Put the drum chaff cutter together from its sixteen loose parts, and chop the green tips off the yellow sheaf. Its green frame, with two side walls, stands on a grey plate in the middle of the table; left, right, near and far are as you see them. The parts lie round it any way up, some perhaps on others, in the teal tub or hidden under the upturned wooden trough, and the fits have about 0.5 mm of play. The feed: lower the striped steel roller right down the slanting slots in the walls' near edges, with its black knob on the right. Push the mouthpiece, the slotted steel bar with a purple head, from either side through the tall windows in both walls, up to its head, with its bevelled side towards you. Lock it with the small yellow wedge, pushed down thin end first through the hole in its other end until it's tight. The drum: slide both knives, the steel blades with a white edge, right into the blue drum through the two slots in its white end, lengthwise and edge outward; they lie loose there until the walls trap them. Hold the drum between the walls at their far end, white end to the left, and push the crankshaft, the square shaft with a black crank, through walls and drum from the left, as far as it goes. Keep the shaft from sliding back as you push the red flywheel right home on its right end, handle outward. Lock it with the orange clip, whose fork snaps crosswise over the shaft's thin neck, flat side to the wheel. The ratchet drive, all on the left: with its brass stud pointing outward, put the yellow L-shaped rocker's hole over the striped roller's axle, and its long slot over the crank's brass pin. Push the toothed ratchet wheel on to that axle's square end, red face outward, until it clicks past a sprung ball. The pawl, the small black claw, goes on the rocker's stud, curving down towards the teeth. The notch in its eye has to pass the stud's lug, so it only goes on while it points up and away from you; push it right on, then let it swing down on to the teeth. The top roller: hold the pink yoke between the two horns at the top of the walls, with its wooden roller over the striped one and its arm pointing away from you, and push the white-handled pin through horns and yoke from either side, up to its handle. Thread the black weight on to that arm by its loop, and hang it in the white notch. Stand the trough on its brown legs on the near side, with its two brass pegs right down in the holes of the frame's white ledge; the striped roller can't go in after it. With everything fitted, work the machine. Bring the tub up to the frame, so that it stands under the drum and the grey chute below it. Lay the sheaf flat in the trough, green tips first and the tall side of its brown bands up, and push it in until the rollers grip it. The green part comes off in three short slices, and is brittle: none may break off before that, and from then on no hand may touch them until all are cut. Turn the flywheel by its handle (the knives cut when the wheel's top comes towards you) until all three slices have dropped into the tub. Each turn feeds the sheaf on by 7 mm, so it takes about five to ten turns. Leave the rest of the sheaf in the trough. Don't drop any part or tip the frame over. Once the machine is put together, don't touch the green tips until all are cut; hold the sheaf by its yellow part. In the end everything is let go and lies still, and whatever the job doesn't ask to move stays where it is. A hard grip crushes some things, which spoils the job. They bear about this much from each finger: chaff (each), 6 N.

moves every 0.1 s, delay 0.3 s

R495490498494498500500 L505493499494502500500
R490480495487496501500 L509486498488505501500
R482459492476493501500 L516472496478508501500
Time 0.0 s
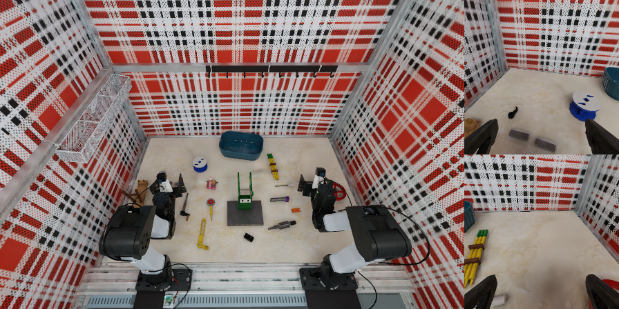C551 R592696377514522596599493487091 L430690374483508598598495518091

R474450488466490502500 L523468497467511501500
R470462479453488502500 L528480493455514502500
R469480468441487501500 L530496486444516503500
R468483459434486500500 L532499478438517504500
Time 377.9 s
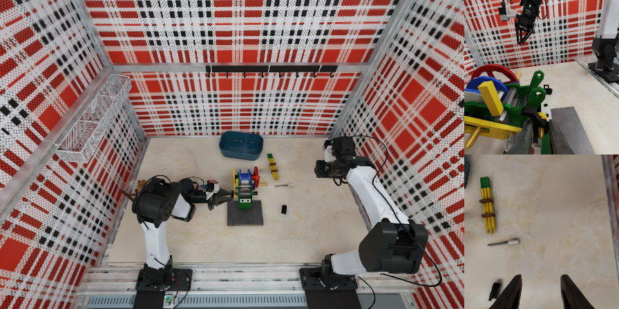C551 R594678372502585553600501495039 L501692350600498502502512401016

L500500503
L500500502
hold
hold
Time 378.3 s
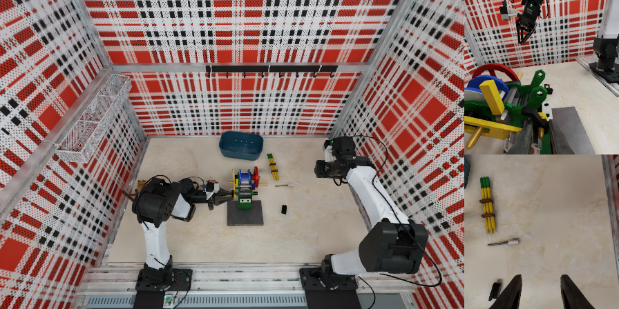C551 R594678372502585553600501495039 L501692350600499503503511401016

hold
L500500501501500500514
L500500501501500500505
L500500501
L498500501
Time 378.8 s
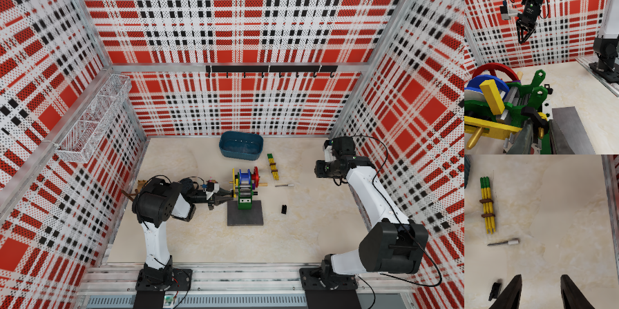C551 R594678372502585553600501495039 L501692351600499503503511401017

L497501501
L497501501
L498501501
hold
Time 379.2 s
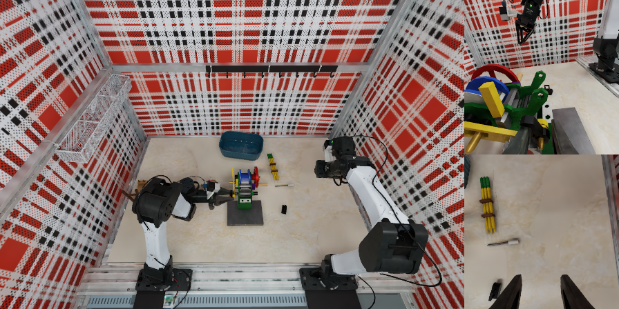C551 R594678372502585553600501495039 L501692351600499502503512401021

hold
L493501500
L488501499
L485501499
L486501497
L488500496
L489500496
L489500496
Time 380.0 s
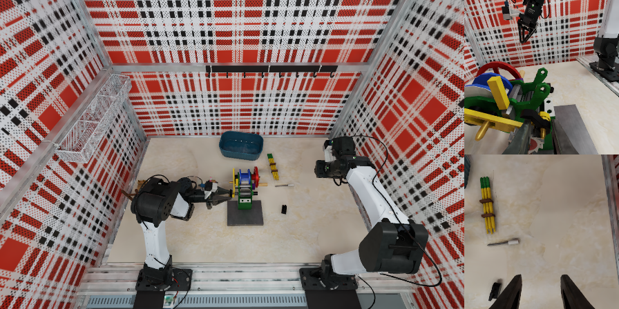C551 R594678372502585553600501495039 L498692351600499503503511401021

L489500495
L492500494
L495500494
L498500494
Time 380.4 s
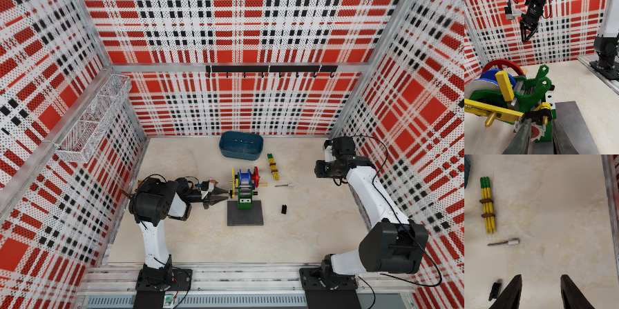C551 R594678372502585553600501495039 L495692352600499504504512401021

L498500495
L499500495
L499500497
L499499498
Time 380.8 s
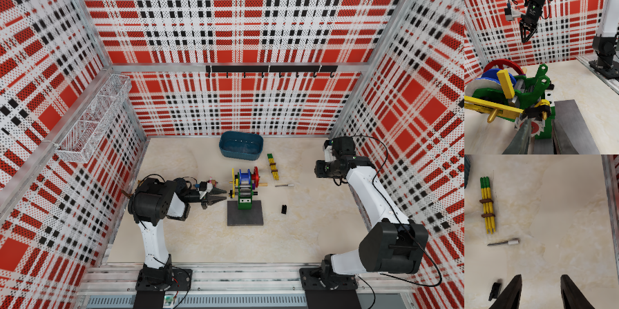C551 R594678372502585553600501495039 L494692351600499503504513401021

hold
hold
hold
hold
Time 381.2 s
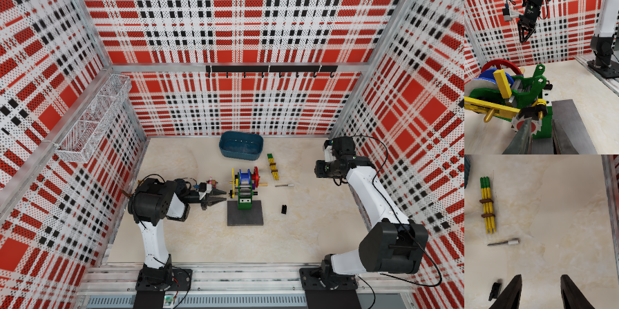C551 R594678372502585553600501495039 L494692351600498503503513401021

L489498502501492501500
L477498504501485502500
L457495507503473507500
L445493512506465512500
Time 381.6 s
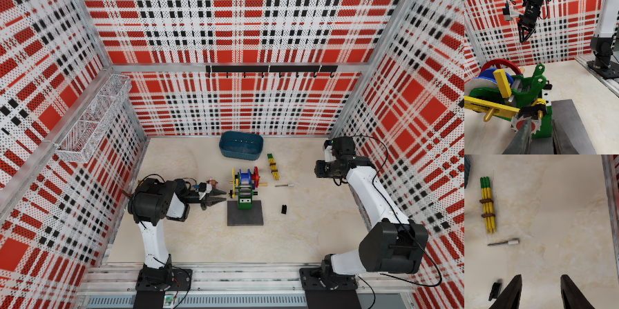C551 R594678372502585553600501495039 L493693350600499503503511401021

L438495513506461519505
L437503514502462525505
L437514512495464530506
L435522508488466534500
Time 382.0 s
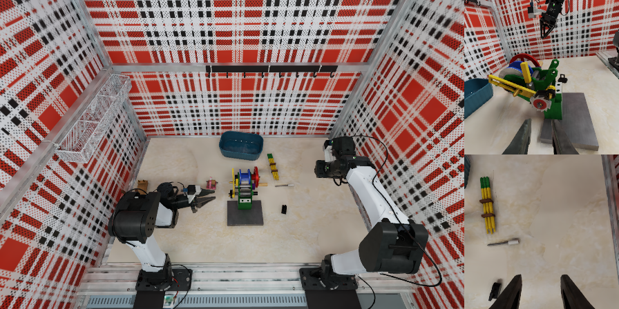C551 R594678372502585553600501495039 L474685353591506540538523411024

L432522506484470538500
L430518503482473542500
L431518498478479545505
L434521493474484545505
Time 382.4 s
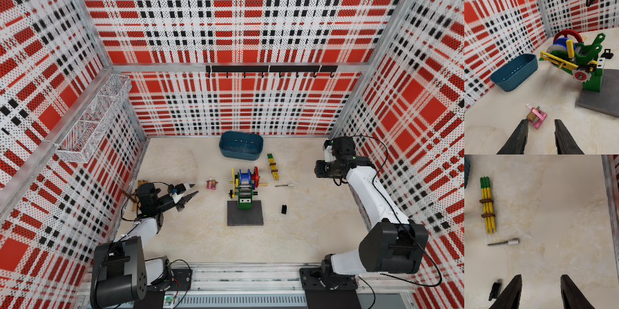C551 R594678372502585553600501495039 L457685357570525566557535426028

L435520489470490545505
L435518488468493544500
L435514486465499543500
L436510485464503542500
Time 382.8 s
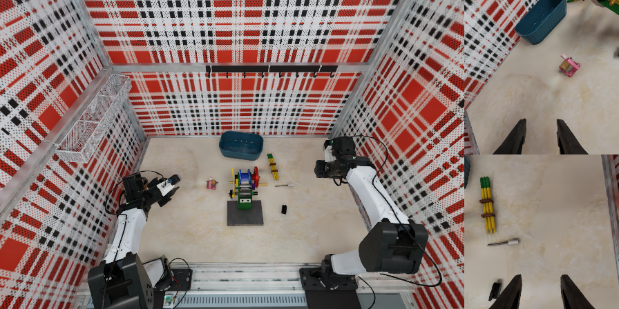C551 R594678372502585553600501495039 L436685361537559572556548432033

L437507483461507539500
L438504481460510536500
L440502479457513532500
L441500478455516529500
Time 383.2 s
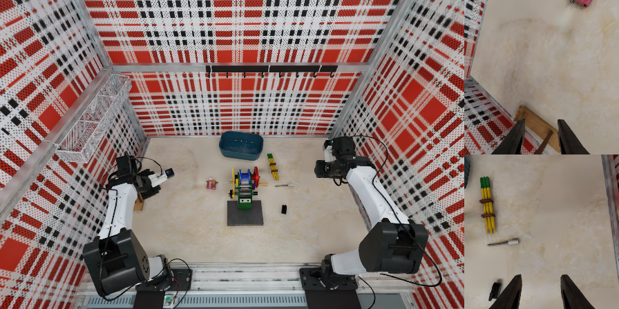C551 R594678372502585553600501495039 L414686363502589546536542417034

L449510477459516522500
L457520475464514517500
L472526474474510510500
L483524479483508506500
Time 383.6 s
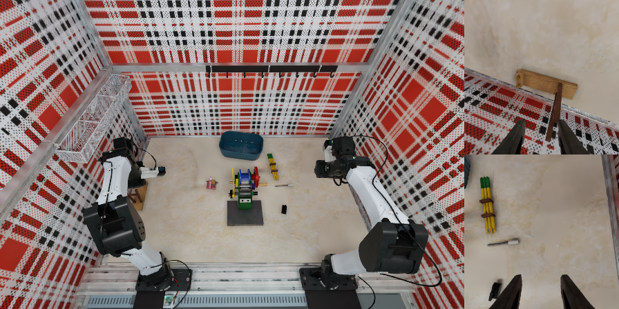C551 R594678372502585553600501495039 L398687365481597518519522404034

L491513487490506503500
L496507490493504501500
L498502494495503501500
L500502494495503500500
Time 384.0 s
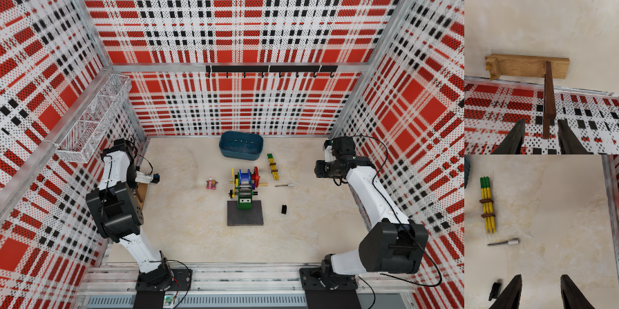C551 R594678372502585553600501495039 L391695360475597501512505401034

L500502494495503500500
L501502494495502500500
L501502494496502500500
L501501495497501500500
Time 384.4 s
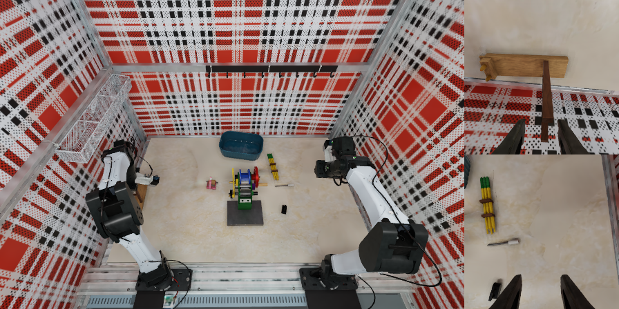C551 R594678372502585553600501495039 L390695360474597501510504401034

L502500496
L502500497
L501500498
hold
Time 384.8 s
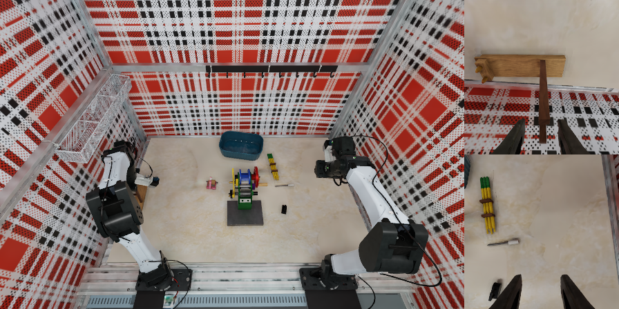C551 R594678372502585553600501495039 L390696359474596499509501400034

hold
hold
L499508500
L497515500
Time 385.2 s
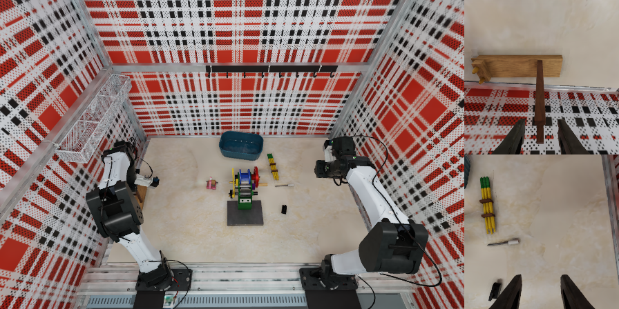C551 R594678372502585553600501495039 L390696358474596498509500400034

L496518501500501499500
L494517503
L493515505
L494515505
L495513505
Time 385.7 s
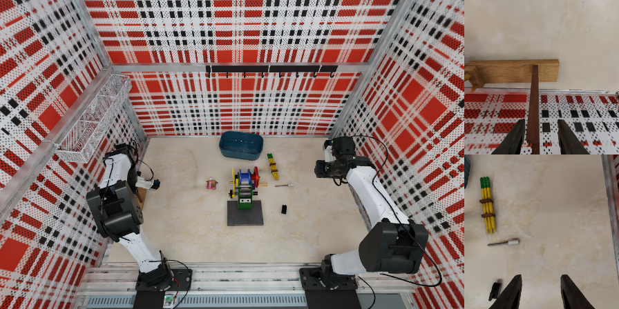C551 R594678372502585553600501495039 L390700357475597496508498400034

L495510505
L495510504
L495510504
L495512503
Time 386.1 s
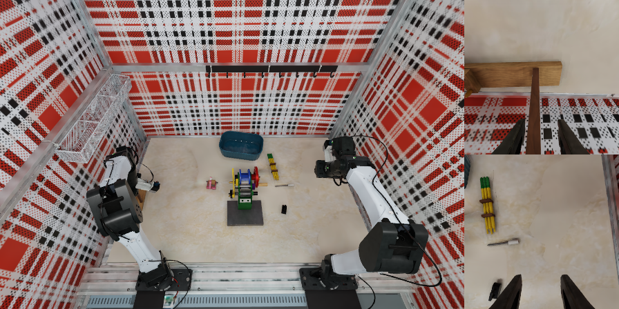C551 R594678372502585553600501495039 L389703357474597496508498400034

L496510503
L496507503
L497504503
L497503503
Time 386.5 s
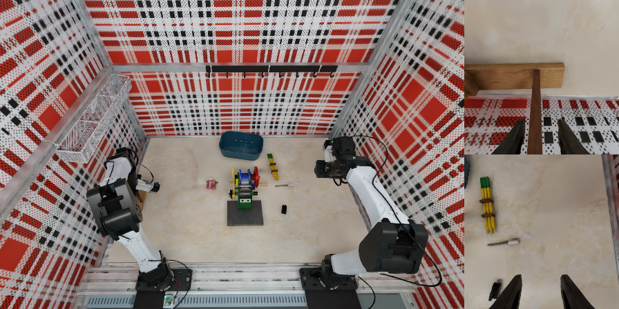C551 R594678372502585553600501495039 L389706357474597497508499400034

L498503502
L498503502
L498503502
L499502502
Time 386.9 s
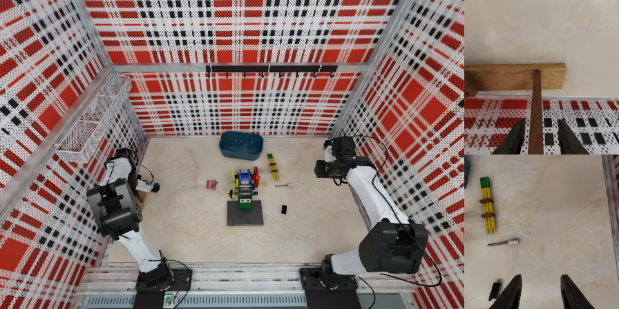C551 R594678372502585553600501495039 L388706358474597497508499400034

hold
hold
hold
L501500500500500500466
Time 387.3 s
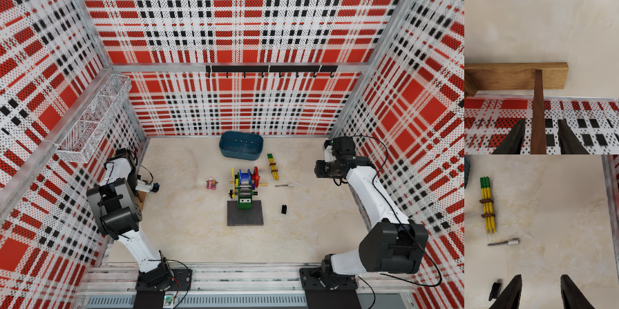C551 R594678372502585553600501495039 L388707358474596498508500400034

L501500500500500500466
L501500500500500500484
L501500500500500500494
L501500500500500500494
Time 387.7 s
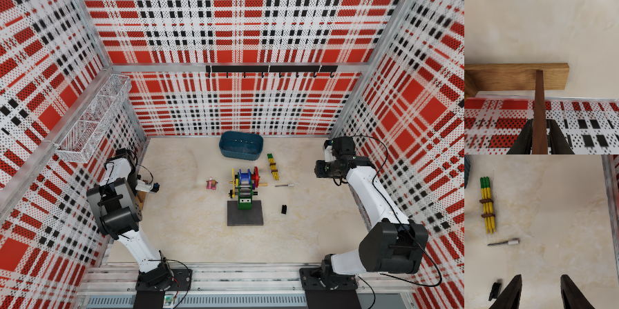C551 R594678372502585553600501495039 L388707358474597498508500400007

L501500500500500500494
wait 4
L501491500
L502482500
L507465500501501498494
L512449500502502496494
L526439500506505491494
L540436496508508486494
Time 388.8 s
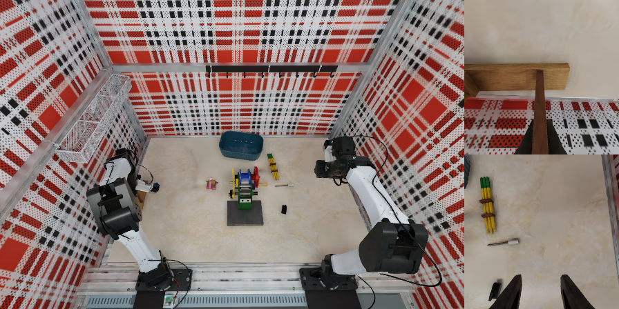C551 R594678372502585553600501495039 L388705357475597496508498400007

L555439491509510480494
L563444490510512476494
L568451490510513474494
L570454490511513472494
